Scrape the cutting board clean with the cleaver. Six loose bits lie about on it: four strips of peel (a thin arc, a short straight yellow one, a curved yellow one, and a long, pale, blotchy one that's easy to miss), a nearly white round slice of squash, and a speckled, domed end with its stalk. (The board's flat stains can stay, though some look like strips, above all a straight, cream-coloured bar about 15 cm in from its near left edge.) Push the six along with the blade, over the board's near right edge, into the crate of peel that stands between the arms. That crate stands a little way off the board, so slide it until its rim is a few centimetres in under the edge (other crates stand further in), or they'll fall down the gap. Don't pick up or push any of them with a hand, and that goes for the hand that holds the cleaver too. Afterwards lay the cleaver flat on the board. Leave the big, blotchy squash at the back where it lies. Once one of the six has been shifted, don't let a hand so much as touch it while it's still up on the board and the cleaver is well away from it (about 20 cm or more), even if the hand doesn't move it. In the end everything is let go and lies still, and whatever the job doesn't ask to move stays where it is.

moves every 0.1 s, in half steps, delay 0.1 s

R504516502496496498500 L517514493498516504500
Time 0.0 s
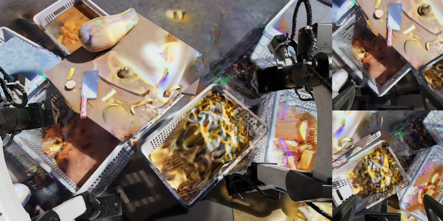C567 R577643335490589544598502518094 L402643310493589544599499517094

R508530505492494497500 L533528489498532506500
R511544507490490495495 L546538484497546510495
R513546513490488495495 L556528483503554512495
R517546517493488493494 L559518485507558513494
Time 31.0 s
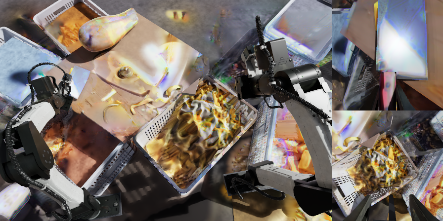C567 R561653335490589545598501519054 L379705358472577557586546480024

L423388556539498535490
L413386555540502544490
L421388554539500541490
L405386558540504550490
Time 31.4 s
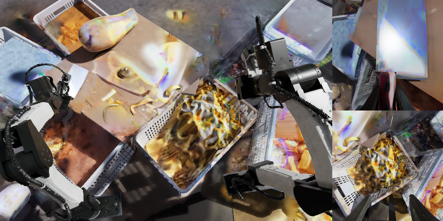C567 R561653335490589545598501519054 L375705360469574560582553477024

L413386551538502543490
L399386554538506551490
L412388547536502545490
L406386548538504549490
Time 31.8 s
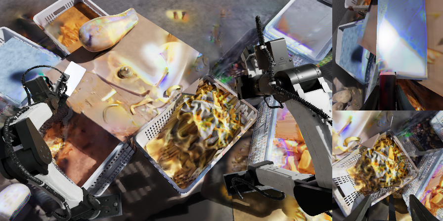C567 R561653335490589545598501519054 L369704363466568565574562474024

L406388544536504551490
L414390541534502545490
L415390537534500545490
L425392532533498539490
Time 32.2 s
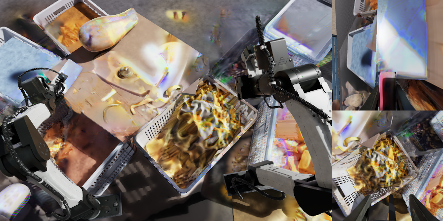C567 R561653335490589545598501519054 L364703366463562569566570472024

L423392532533498541490
L423394530531498539490
L421394527531498539490
L422396525531498539490
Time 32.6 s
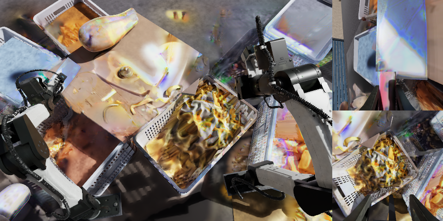C567 R561653335490589545598501519054 L361702368462558572559575471024

L424396524531496539490
L426396524529496539490
L426396522529496539490
L428398520529494535490
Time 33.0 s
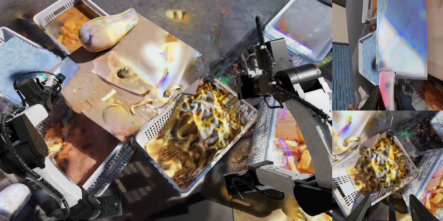C567 R561653335490589545598501519054 L359701370462554575554579470024

L433402514528492530490
L435402513528488528490
L437404511528488526490
L437404511528486526490
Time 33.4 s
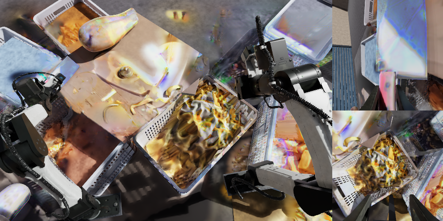C567 R561653335490589545598501519054 L358701371463553576551580469024

L437404511528486526490
L441406511526488524490
L455414512526490520490
L476424518525496516490
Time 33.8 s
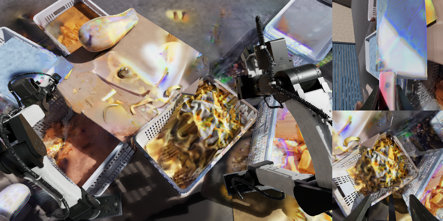C567 R561653335490589545598501519054 L352698369456550575547584473024

L498436524521500512490
L508444525519504508490
L506452519516504505490
L507460515514504503490
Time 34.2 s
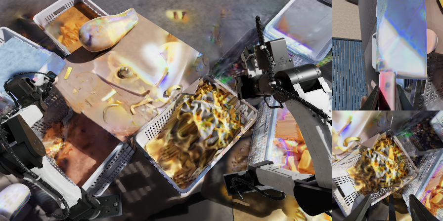C567 R561653335490589545598501519054 L348694370451543576544587478024

L507470511510504503490
L509476507506504501490
L510482505
L510486505
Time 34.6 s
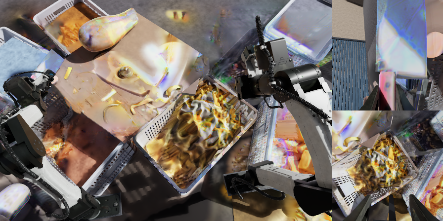C567 R561653335490589545598501519054 L348691371451540577542589481024

L508486503
L504488500
L502494498
hold
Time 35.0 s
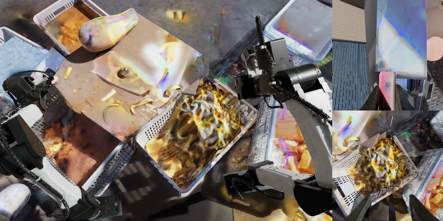C567 R561653335490589545598501519054 L349689372452538579542589482024

L500508498
L498510498
L498510498
L500510498
L498510498
L500508498
L500508498
L498508498
L498506498
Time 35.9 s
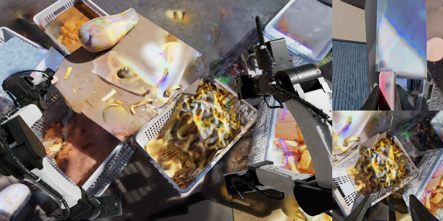C567 R561653335490589545598501519054 L349689372452539579542589482024

L498506498
L498504500
L498504500
L486502497500484500490
L476502494502468500490
L467500491502452500490
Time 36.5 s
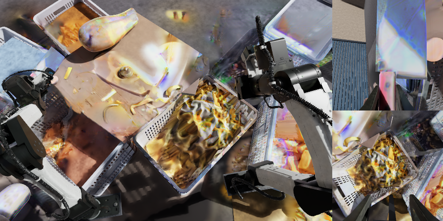C567 R561653335490589545598501519054 L348688372451539578543589483024

L461504489500444500490
L459520485498444500490
L458540480496446498490
L466560477492460497490
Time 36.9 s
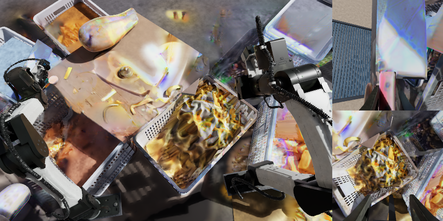C567 R561653335490589545598501519054 L345681373435533568543590497024

L476576476488472495490
L486576481488482497490
L491572487490486497490
L493570489490488497490
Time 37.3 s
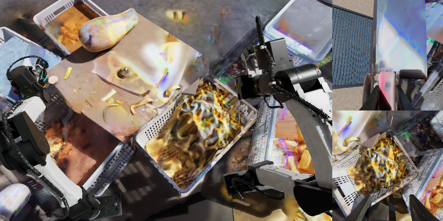C567 R561653335490589545598501519054 L342684371428535560544590502024

L495568492492490499490
L495564492492492499490
L497556494494492499490
L497550494494494501490
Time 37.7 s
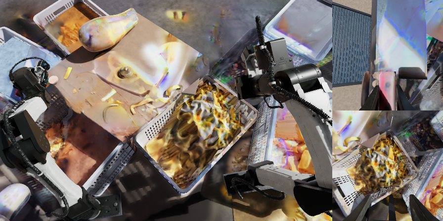C567 R561653335490589545598501519054 L341688371427537558545589501024

L497544494496494502490
L497544494496494502490
L497544494496494502490
L499544494496494502490
L499540494494494499490
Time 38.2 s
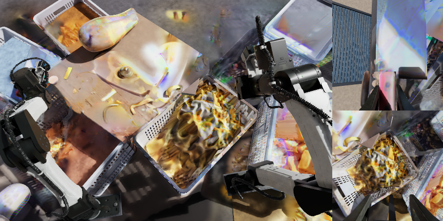C567 R561653335490589545598501519054 L341689371426536557545589501024

L501530492496496500490
L501516494
L500504496
hold
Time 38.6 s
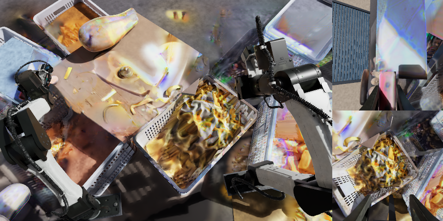C567 R561653335490589545598501519054 L341694370425537555545589500024

hold
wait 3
L500516498
L502528498
L500538500
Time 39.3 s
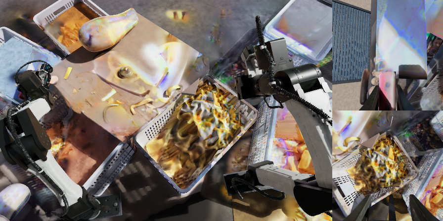C567 R561653335490589545598501519054 L341694370425537555545589501024

L500544500
L500538500
L500528500498500500490
L502520498498502500490
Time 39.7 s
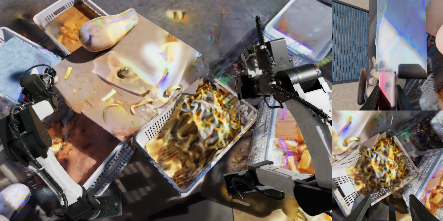C567 R561653335490589545598501519054 L341701369425538554545589500024

L504520496494502499490
L508524495492504499490
L512528495490506497490
L522530496490510497490
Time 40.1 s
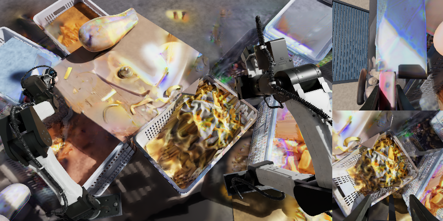C567 R561653335490589545598501519054 L341702369425538555545589501024

L530530497488512497490
L542528500488520497490
L554526501486526497490
L568526502484540497490
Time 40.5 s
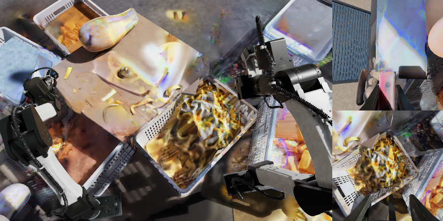C567 R561653335490589545598501519054 L343702369425535556544590503024

L582524503482552494490
L586524503480562494490
L584524503478568494490
L578524501480570496490
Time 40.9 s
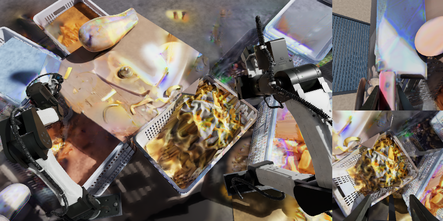C567 R561653335490589545598501519054 L350703368435534568545590497024

L573526494480570496490
L571528488482566494490
L572528482482566494490
L582528475480566494490
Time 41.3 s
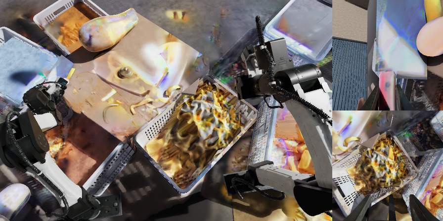C567 R561653335490589545598501519054 L356703369453534582543589487024

L589530467480564496490
L600530458480560496490
L607532451482556496490
L612532439482546496490
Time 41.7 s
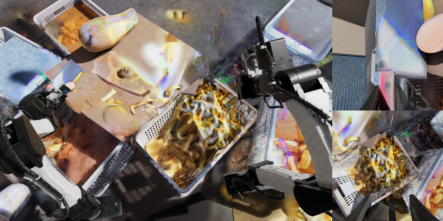C567 R561653335490589545598501519054 L363702365470535589540589479024

L610534431482538494490
L608528429482526496490
L604530429482516496490
L583528443484512497490
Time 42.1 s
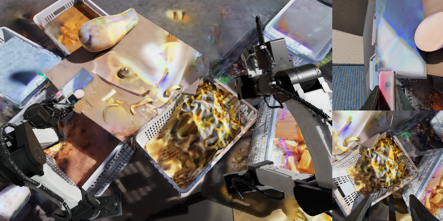C567 R561653335490589545598501519054 L376703355479536591536589473024

L573528442484500497490
L568526437484490497490
L564526437484488495490
L566526435484482495490
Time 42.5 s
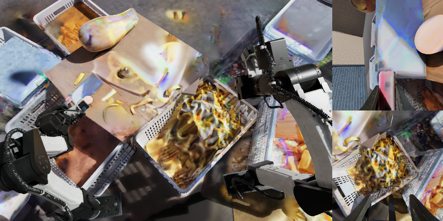C567 R561653335490589545598501519054 L387703348478536591535590472024

L562524435486476497490
L556524436486476497490
L556524436486474499490
L554522436486468501490
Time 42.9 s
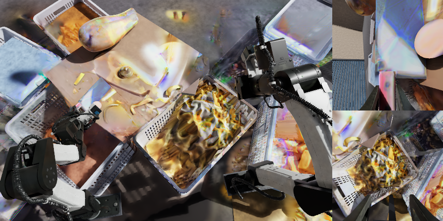C567 R561653335490589545598501519054 L399703341471537588537589475024

L547522440486470501490
L549522440486468503490
L545522438486464505490
L535520441486466505490
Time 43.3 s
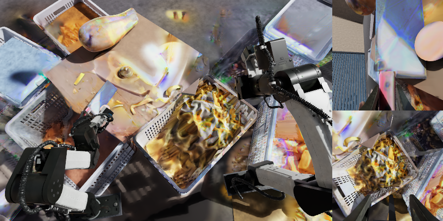C567 R561653335490589545598501519054 L411703335461537584539590478024

L537518441485468507490
L535516439485466511490
L526516448485470511490
L536514455485476513490
